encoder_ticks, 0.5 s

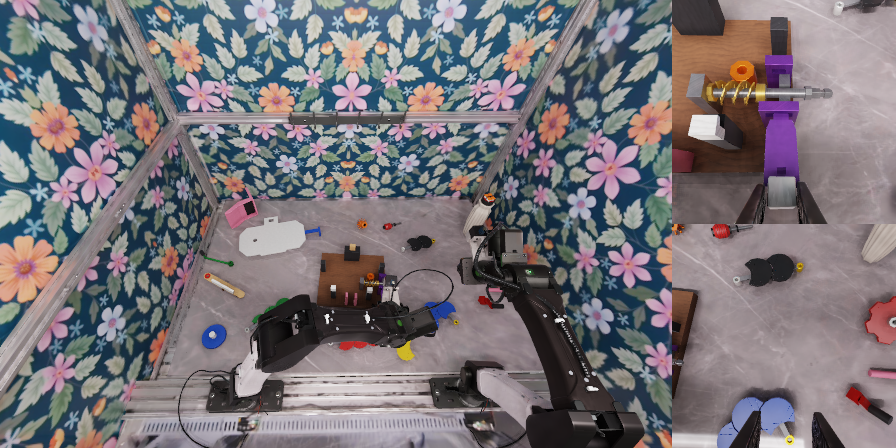R joints -3 58 60 -55 -3 -2, 271 -309 210, 57 1 -82, 1 -100 0, 32. L joints -75 117 84 -38 -43 -64, 221 -95 84, 71 -6 -70, -8 -100 0, 21. Camera -119 62 883, 64 -1 -77, -1 -100 0
2019,2710,2735,1418,2016,2024,32,1189,3378,3003,1616,1559,1321,21

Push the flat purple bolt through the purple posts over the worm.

2019,2710,2735,1418,2016,2024,32,1203,3387,2986,1656,1536,1341,1
